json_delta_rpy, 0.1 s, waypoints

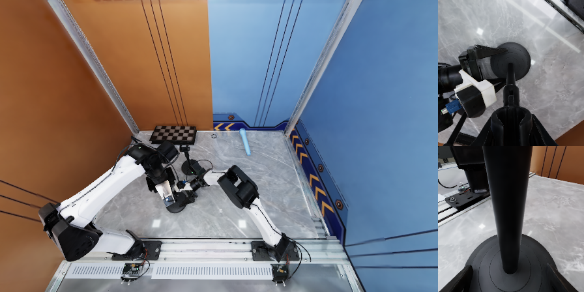R 223 158 29, -56 77 -30, 81 59 0, 78. L 214 173 190, 0 1 -100, -50 87 1, 38. Camera -56 -62 796, 64 0 -77, 0 -100 0

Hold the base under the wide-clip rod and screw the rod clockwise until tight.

{"right": {"position": {"x": 0.3, "y": -2.2, "z": -16.0}, "rotation": {"roll": -1.9, "pitch": -0.3, "yaw": -1.2}}, "left": {"rotation": {"roll": -0.1, "pitch": -0.3, "yaw": -0.2}, "grip": 0.65}}
